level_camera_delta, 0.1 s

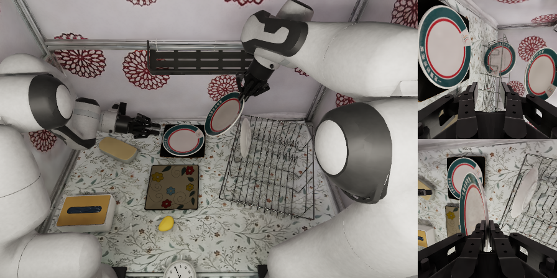R 122 558 660, -35 94 0, 93 35 4, 5. L -221 745 675, 95 31 5, 31 -95 2, 33. Camera 903, 0 77 64, 100 0 0

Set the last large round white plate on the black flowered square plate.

R476513499500497513495 L507482482501499488500
